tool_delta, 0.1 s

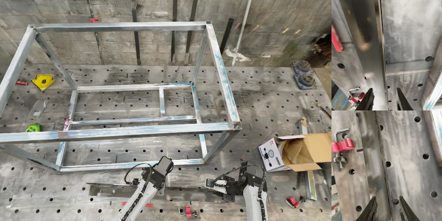R 256 921 88, -45 89 6, 19 3 98, 33. L -8 934 102, 11 99 -1, 9 0 100, 33. Camera 983, 2 87 49, 100 -2 0

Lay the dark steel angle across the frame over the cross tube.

R495502499504504491501 L500500500500500500501
